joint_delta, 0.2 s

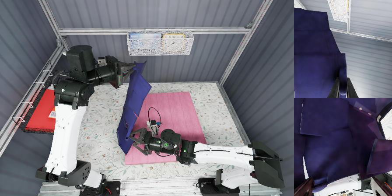R joints 68 83 49 22 -4 89, 158 127 251, 29 94 -19, -6 -18 -98, 92. L joints -13 87 125 -53 39 -89, 328 116 528, 58 -79 -20, 23 -7 97, 11. Camera -111 73 882, 63 -2 -78, -3 -100 0

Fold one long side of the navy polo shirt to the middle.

R497494496496494499501 L500500500500500500489
